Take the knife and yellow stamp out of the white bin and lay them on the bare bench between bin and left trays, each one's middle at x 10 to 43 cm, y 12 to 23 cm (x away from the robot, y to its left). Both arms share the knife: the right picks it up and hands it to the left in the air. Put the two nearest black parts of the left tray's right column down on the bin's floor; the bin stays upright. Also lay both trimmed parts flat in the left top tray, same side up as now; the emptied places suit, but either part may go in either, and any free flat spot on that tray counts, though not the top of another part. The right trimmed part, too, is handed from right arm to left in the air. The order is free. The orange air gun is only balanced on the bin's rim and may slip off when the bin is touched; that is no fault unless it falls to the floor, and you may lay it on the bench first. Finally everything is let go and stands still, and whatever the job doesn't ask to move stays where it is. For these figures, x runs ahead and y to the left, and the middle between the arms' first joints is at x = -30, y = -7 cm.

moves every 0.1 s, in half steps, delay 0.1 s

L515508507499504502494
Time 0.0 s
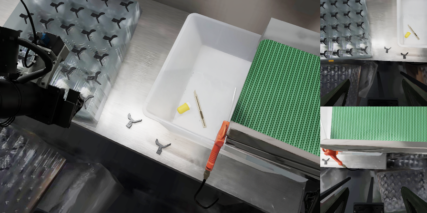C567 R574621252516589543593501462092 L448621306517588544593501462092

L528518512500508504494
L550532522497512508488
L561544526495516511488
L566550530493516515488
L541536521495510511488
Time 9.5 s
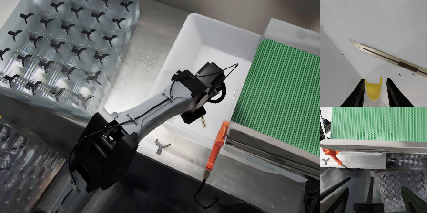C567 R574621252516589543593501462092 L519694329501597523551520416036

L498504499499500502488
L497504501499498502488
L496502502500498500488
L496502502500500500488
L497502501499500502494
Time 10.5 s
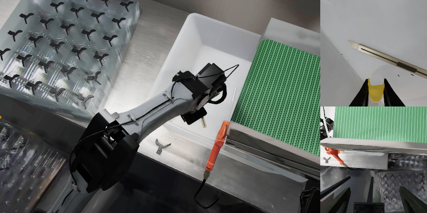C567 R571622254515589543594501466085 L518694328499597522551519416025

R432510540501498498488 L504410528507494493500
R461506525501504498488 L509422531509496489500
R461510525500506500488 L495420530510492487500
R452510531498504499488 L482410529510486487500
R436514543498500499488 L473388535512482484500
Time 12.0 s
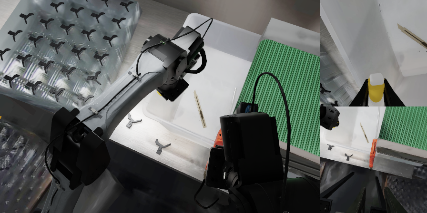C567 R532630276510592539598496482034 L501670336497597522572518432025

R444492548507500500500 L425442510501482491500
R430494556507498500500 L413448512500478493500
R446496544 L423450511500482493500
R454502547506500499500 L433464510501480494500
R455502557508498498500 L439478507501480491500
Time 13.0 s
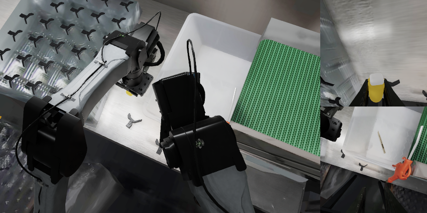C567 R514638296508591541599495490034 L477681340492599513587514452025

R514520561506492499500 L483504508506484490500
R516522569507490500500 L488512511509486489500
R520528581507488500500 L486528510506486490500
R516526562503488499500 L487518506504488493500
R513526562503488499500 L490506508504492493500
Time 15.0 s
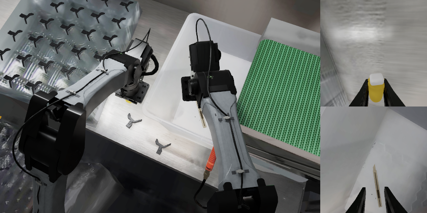C567 R527675338504590542600493505034 L474695341494599516592512462025

R508570505494498501500 L492500502
R509574501493498500500 L492500502
R509574496492498502500 L492502502
R508568498493498500500 L492502502
R508554498493498500500 L492500502
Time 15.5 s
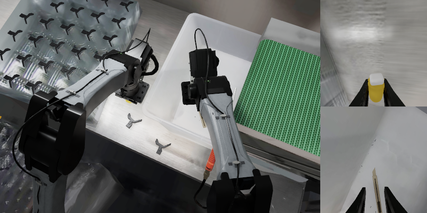C567 R528686339504591541600493506034 L474695341494599516592512462025

R508546498 L492502502
R506542499 L492502502
R507542497 L492500502
R507544497 L492502502
R508544495 L492502502
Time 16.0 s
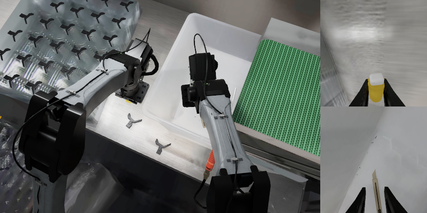C567 R528691339504591541599493507034 L474695341494599516592512462025

R508542495 L492502502
R506536494 L492500502
R505532496 L492500502
R507528497 L492502502
R506526499 L492502502
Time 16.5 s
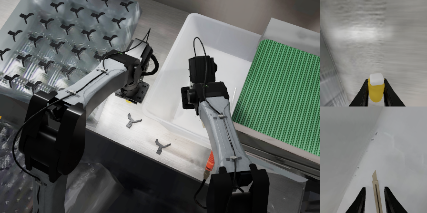C567 R528693339504592540599492507034 L474695341494599516592512462025

R507526497 L492502502
R506526499 L492500502
R506524499 L492500502
R506524499 L492500502
R506524499 L492502502
R506522499 L492500502
R506522499 L492502502
R506522499 L492502502
R506522499 L492502502
R506522499 L492502502
R506520499 L492502502
R504518498 L492500502
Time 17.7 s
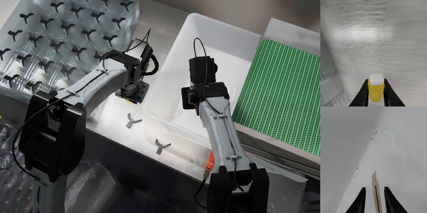C567 R528694339504592540600493507034 L474695341494599516592512462025

R503516495 L492500502
R503516495 L492502502
R501516494 L492502502
R501516494 L492500502
R503516495 L492500502
R503518495 L492500502
R503516495 L492500502
R503516495 L492500502
R503516495 L492500502
R503516495496502500494 L492502502498498496519
R501516494496500500494 L492502502499498497519
R503516495496502500488 L493500503499498497511
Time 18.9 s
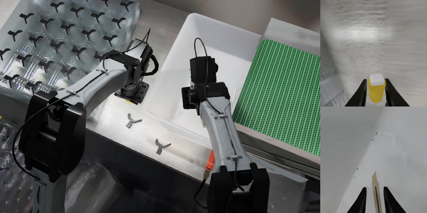C567 R528694339503592540600494508030 L474695341494598516592512462038

R503516495497502498488 L496500500
R505516496497502498488 L496500500
R506516494497502498489 L496500500
R506516494497502498491 L496500500
R506516494497502498493 L494500501
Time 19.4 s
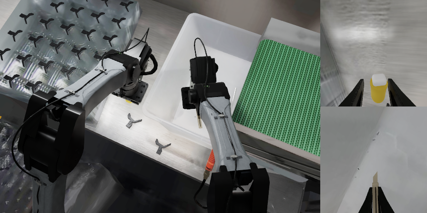C567 R528694339502592540600495508010 L474695341494598516592512463043

R506516494497502498494 L494500501
R506514494497502498495 L496500500
R506516494497502498504 L496500500
R503502495 L496486500
R500490496 L496472500
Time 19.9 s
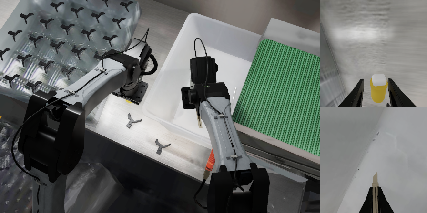C567 R528694339502591540600495508010 L474695341494598516592512463043

R494454501 L494444494503498495494
R488420509 L495414490509498494494
R477396526514502500500 L494404480521498489493
R473384533525502501500 L494398472533496485500
R466390524523502500500 L497404467537498485500
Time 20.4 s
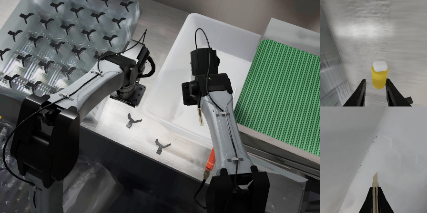C567 R528686340502592538600495508010 L471689336495598519593512464034

R457376520529502502500 L498418458536498487500
R451362526536504503500 L495428455535496489500
R451352522539504505500 L489432453537496490500
R463362515535504505500 L490438470531496491500
R461360502532508506500 L488438467533494492500
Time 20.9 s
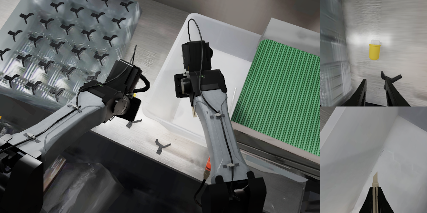C567 R521676344500587548600495509010 L471682326501593536593512466034

R456366491529510506500 L488438459539494491500
R452376487528510508500 L487438452537494490500
R444390465520512510500 L485432456540494489500
R443402444511516512500 L484436457540492489500
R443410432507520511500 L485440453540492489500
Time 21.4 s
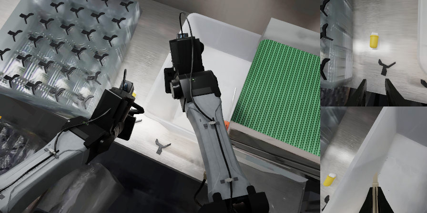C567 R513664342499582557600497505010 L470676316506583555594513470034

R443416425503522514500 L484440454540492489500
R446424420500522514500 L482440453541492490500
R450428422500524514500 L481440455541490490500
R459432430503522514500 L492436453546488486500
R464434440504520512500 L500430451552486485500
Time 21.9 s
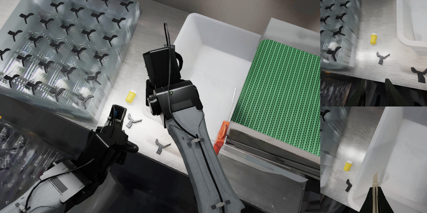C567 R501659327499586551600504496010 L469669302512566574595514473034

R480438460506516509500 L521428459554486484500
R491442476508514505500 L531426472556482483500
R498446485510510504500 L517438487543480487500
R500446486510508504500 L515444488540476489500
R498446487511506502500 L525444487542478489500
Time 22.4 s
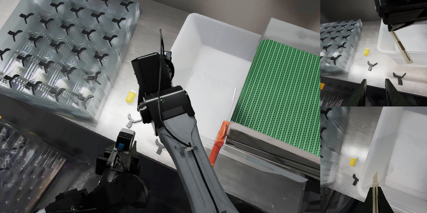C567 R498658323499587550599506490010 L479660294517540590597511477034

R498446487511504502500 L525448487537482490500
R498446487511504502500 L517458496531482496500
R498446487511504502500 L517464503525484497500
R498444487511504502500 L520470503522488499500
R498444487511504502500 L518472502517490503500
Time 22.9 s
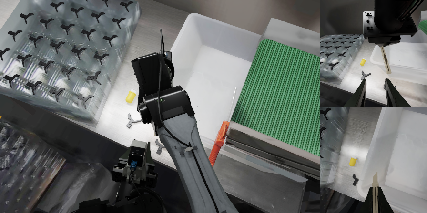C567 R498658323500587550599506490010 L489655292514520597599507484034

R498444487511504502500 L512474503514492504500
R498444487511504502500 L513474506511494502500
R498444487511504502500 L514474508508496503500
R497450489511504502500 L515476510506496501500
R495466492506502501500 L520474510506496499500
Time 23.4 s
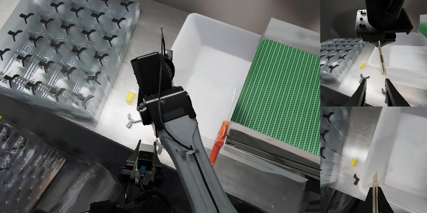C567 R498652322499585553599507489010 L491656292512516598599510486034

R498490496 L521472511507496497500
R498506499 L521466511505498496500
R499504502 L517464511505498496500
R499504502 L514464508503498495500
R499504502 L511466509503498495500
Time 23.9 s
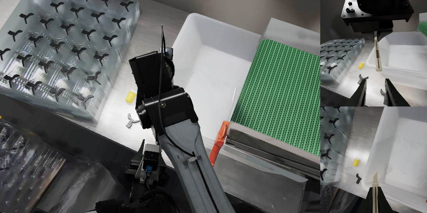C567 R498650321499584554599508489010 L493657292512515598598511487034

R499504502 L509464508504498493500
R499504502 L509466508503498495500
R499504502 L509466508503498495500
R499504502 L509466508503498495500
R499504502 L509466508503498495500
R499504502 L509466508503498495500
R499504502 L509466508503498495500
R499504502 L509466508503498495500
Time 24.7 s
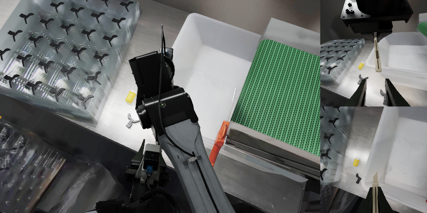C567 R498650321499584554599508489010 L494656292512515598598511486034

R499504502 L506472506503498495500
R499504502 L502480504
R499504502 L498486503
R499504502 L498488503
R499504502 L498488503
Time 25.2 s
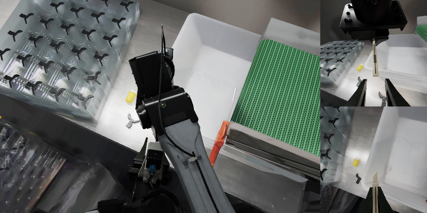C567 R498650321500584554599508489010 L495654293512514598598511486034

R499504502 L498488503
R499504502 L498488503
R499504502 L498488503
R499504502 L498488503
R499504502 L499488502
R499504502 L500492500
R499504502
R499504502
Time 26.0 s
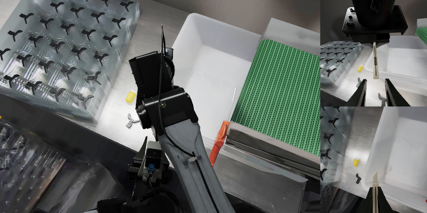C567 R498650321500584554599508489010 L495653293512513598599509487034

R499504502
R499504502 L500500512
R499504502 L503502521498498499500
R499504502 L506506525
R499504502 L511512521495502504500
R499504502 L513520517494506506500
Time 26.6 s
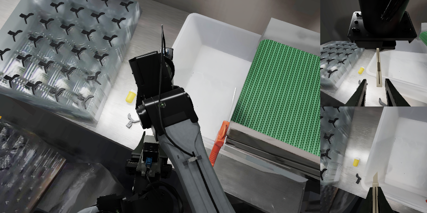C567 R498650321500584554599508489010 L494650297508512599599506491034

L514520516493506507500
R499504502 L516522517495506508500
L516520517496506507500
L514522511496506507500
L513520506496506507500
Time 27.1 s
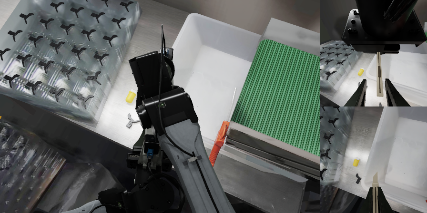C567 R498650321500584554599508489010 L494651300508513599599507492034

L513518501494506506500
L512518500494506506500
L511518502495506504500
L509516501496506502500
L509516501496506502500
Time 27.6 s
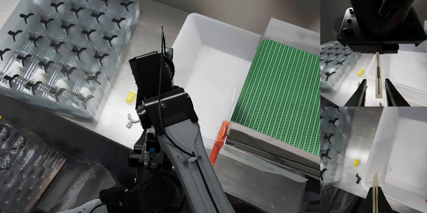C567 R498650321500584554599508489010 L495651301508514599599508491034

L510516499496506502500
L509516501498504503500
L507516500498504503500
L507518500497504505500
L507520500496504507500
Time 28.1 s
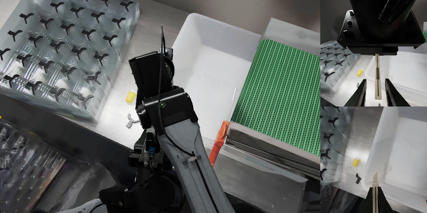C567 R498651321500585553599507489010 L495651301509514599599507490034

L507520500496504507500
L507520500496504507500
L507520500496504507500
L507520500496504507500
L506516499497504505500
L506510499
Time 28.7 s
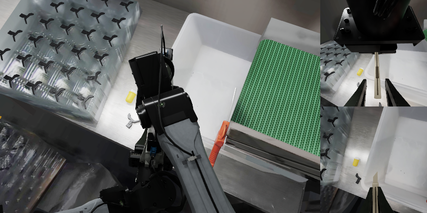C567 R498651321500585553599507489010 L495652301509515598599508490034

L503506499
L501506498
L501506498
L500506500
L500506500
L501506498
L500506500
L500506500
L500506500500500500494
L500504500500500500494
L500504500500500500488
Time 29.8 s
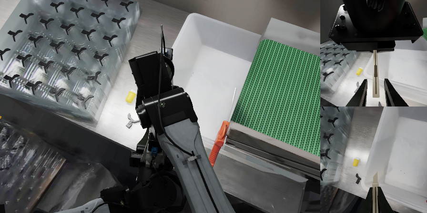C567 R498651322500585553599507489010 L496653301510515598599509489028

L500502500500500500488
L500502500500500500488
L500502500500500500490
L498502499500500500492
L501502498500502500493
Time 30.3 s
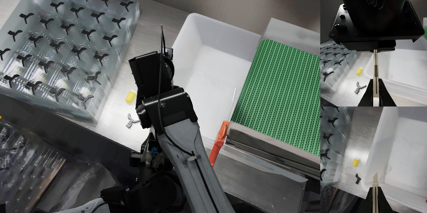C567 R498651322500584554599507489010 L496653301510515598599509489010

L501502498500502500495
L501502498500502500495
R498500499500500500520 L501502498500502500504
R498500499500500500520
R498500499500500500512
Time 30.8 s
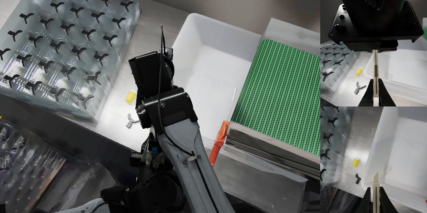C567 R498651322500584554599507489029 L496653301510515598599509488010

L497504498
L497504498
L497504498
R503482507502500501500 L497504498
R505466510 L497504498
R521444504504502500500 L497504498
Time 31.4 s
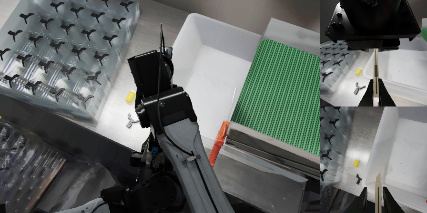C567 R498649322500584554599508489029 L496653301511515598599509488010

R535436496506504499500 L496506500
R538446493 L496504500
R558452479506506494500 L486504503
R573458465505508492500 L477506507496500502500
R585454447505508489500 L469504512
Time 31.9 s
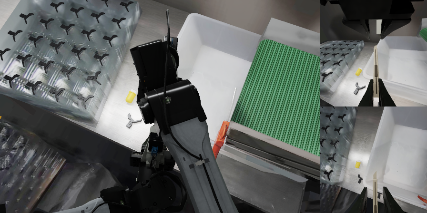C567 R502642320502584555599507486029 L495654301510516598599510488010

R571446454508506491500 L474498507
R569446449511506490500 L462496516497504498500
R570458440509508489500 L446500526496508500500
R578466428506510487500 L433498532494510499500
R564468446506508490500 L460500520496510500500
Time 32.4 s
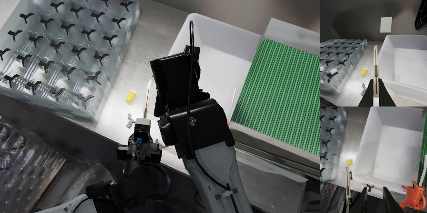C567 R512635312507582557598504482029 L487653306510518598599508489010

R551476437509508489500 L470506529494514501500
R539488423511510490500 L469516542492516502500
R536496405509512489500 L458518552492514502500
R525488429510510492500 L480508532496516500500
R518490429513512494500 L491512534496518500500
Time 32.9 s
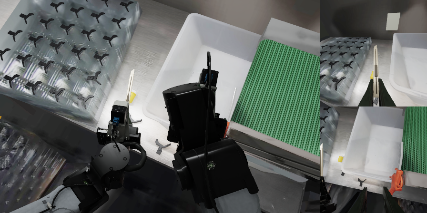C567 R519633299515578560597500477029 L476655315511522597599508487010

R515502422513514494500 L489516548494518499500
R515510404511514493500 L481524561491516499500
R517500423514514497500 L494522548493516500500
R519498424515516495500 L507508554497518498500
R520504418515518495500 L510500567498518496500
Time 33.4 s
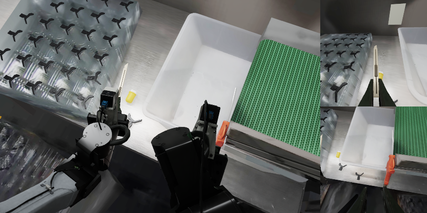C567 R519634283520573566596499472029 L469661325516528595598507481010

R518510407515518495500 L504502580498518496500
R522504431512516496500 L509498557498516496500
R524504447510516495500 L523500557498516496500
R525510456508514495500 L536502567499516494500
R522514453506512494500 L535512580498514496500
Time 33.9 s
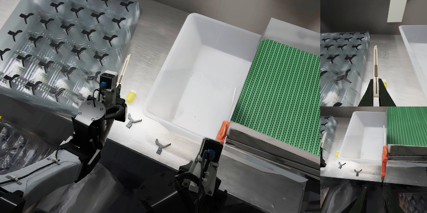C567 R518634271525567570594500466029 L470665339522532592597505475010

R523508463505510496500 L536514582498512496500
R520506475503508495500 L541510582498512496500
R521508482500506496500 L544510581498512496500
R519512484499504494500 L531504557499510497500
R518512486499504494500 L529510556497508498500
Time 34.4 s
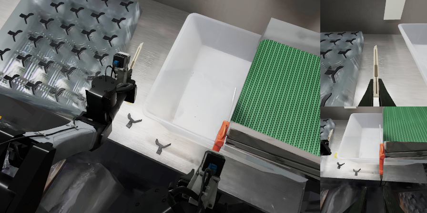C567 R519634268527565571593501464029 L476670353528535590595503469010

R517512484499504494500 L531516564497508498500
R517510484 L538518580497510498500
R517510484 L526514556497508498500
R517510484498502496500 L525518555497506498500
R516510486 L529526560497506498500
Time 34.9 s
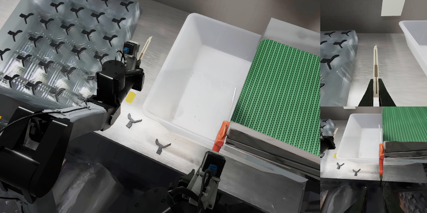C567 R519634268527565571593501463029 L482675364532538587594501465010

R516512486 L532534569497508498500
R517510484 L526548556497506498500
R517510484 L519546542
R516512486 L515540533
R516512486 L513528529
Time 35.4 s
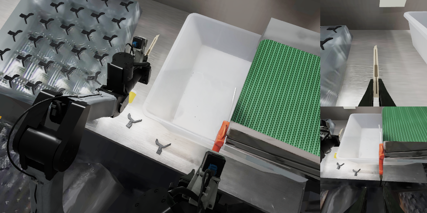C567 R519634268527565571593501463029 L487686374534541584593500462010

R517512484496502495500 L512518526
R517512484 L511510524
R516510486 L511508521
R515510488 L509508520
R515510488 L508508517
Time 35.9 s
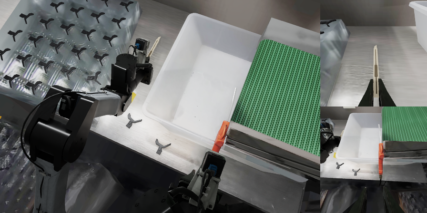C567 R519634268527565570593501463029 L488690377534541585593500462010

R515510488 L508510517
R515510488 L508510517
R515510488 L508510514
R515508488 L507510511
R511504493 L506508509
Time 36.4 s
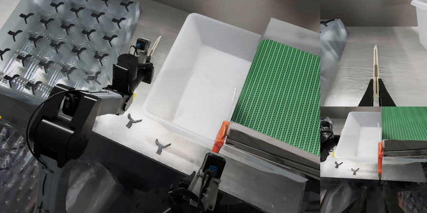C567 R520635267528566570593499463029 L488691378535539585593500462010

R508500495 L506508506
R507500497 L506508506
R507502497 L504508505
R507500497 L504508505
R507500497 L504508505
R507500497 L504508505
R507500500 L504508505
R506500499 L504506505
R506500499 L503506502
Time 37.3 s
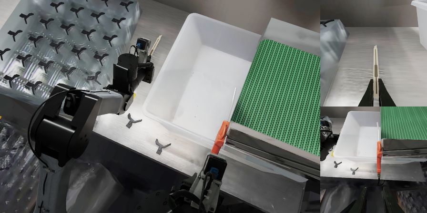C567 R520635267528566570593499463029 L489691379535539585593500462010

R504502498 L502506501
R504502498 L502506501
R504500498 L501506498
R506500499 L501506498
R506500499 L501506498
L501506498
L501506498
L501504498
L500504500
L500504500
L500504500
L501504498
L500504500
L500504500
L501504498497500501522
L501504498497500501522
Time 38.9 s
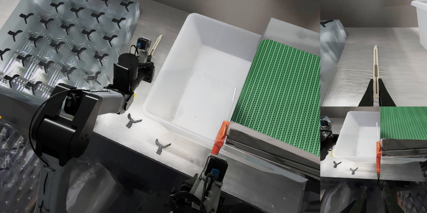C567 R521635266529566570593499463029 L489692379535539585592500462019

L500500500500500500512
L499496502
L502494501
L502494501
L498478499
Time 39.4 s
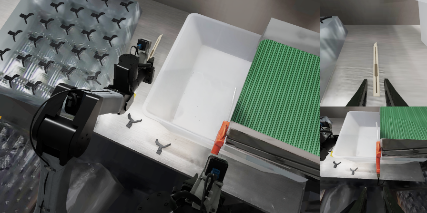C567 R521635266529566570593499463029 L489693379535540585592500462031

L498464496
L493436489499496497508
L490404482500492496508
L480392478498480492500
L470390479498466487500
L465408476492454486500
